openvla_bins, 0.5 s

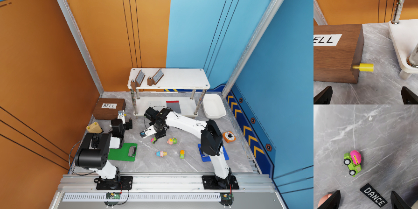R -5 189 861, -16 52 84, -43 -80 42, 70. L -244 107 937, -9 -46 88, 99 2 11, 96. Camera 863, 1 -65 -76

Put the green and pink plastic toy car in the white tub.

117 131 128 125 122 116 187 128 128 128 128 128 128 255
